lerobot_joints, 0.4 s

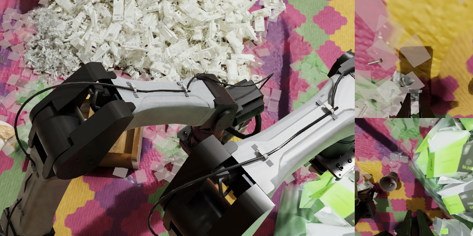R joints -36 99 92 -85 0 -1, 245 -313 182, -2 2 -100, -57 -82 0, 9. L joints -43 119 81 -53 0 -10, 271 -125 13, -2 1 -100, -56 -83 0, 12. Camera -86 -175 870, 45 13 -88, 28 -96 0
{"right_j1.pos": -36.3, "right_j2.pos": 98.5, "right_j3.pos": 92.2, "right_j4.pos": -85.0, "right_j5.pos": -0.3, "right_j6.pos": -1.4, "right_grip.pos": 10, "left_j1.pos": -43.3, "left_j2.pos": 119.3, "left_j3.pos": 81.0, "left_j4.pos": -52.8, "left_j5.pos": 0.0, "left_j6.pos": -9.6, "left_grip.pos": 14}

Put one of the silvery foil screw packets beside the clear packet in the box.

{"right_j1.pos": -36.3, "right_j2.pos": 98.5, "right_j3.pos": 92.2, "right_j4.pos": -85.0, "right_j5.pos": -0.3, "right_j6.pos": -1.4, "right_grip.pos": 9, "left_j1.pos": -41.4, "left_j2.pos": 109.9, "left_j3.pos": 84.9, "left_j4.pos": -61.4, "left_j5.pos": 0.1, "left_j6.pos": -8.5, "left_grip.pos": 0}
